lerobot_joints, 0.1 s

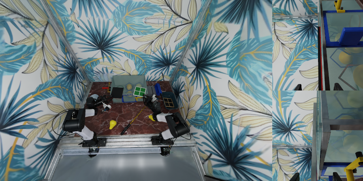R joints 18 86 21 64 -13 90, 372 -148 190, 86 51 -1, -1 0 -100, 43. L joints 5 95 31 66 65 90, 363 178 196, 49 -87 0, 2 1 -100, 43. Camera -105 -34 923, 60 -4 -80, -3 -100 3
{"right_j1.pos": 18.1, "right_j2.pos": 85.9, "right_j3.pos": 21.3, "right_j4.pos": 64.5, "right_j5.pos": -13.3, "right_j6.pos": 90.0, "right_grip.pos": 46, "left_j1.pos": 5.1, "left_j2.pos": 95.0, "left_j3.pos": 31.0, "left_j4.pos": 65.9, "left_j5.pos": 64.5, "left_j6.pos": 89.7, "left_grip.pos": 45}

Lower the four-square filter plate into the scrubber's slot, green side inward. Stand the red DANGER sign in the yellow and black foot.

{"right_j1.pos": 18.4, "right_j2.pos": 86.3, "right_j3.pos": 22.2, "right_j4.pos": 64.3, "right_j5.pos": -12.8, "right_j6.pos": 90.4, "right_grip.pos": 47, "left_j1.pos": 4.4, "left_j2.pos": 96.4, "left_j3.pos": 32.2, "left_j4.pos": 66.1, "left_j5.pos": 63.4, "left_j6.pos": 88.8, "left_grip.pos": 46}
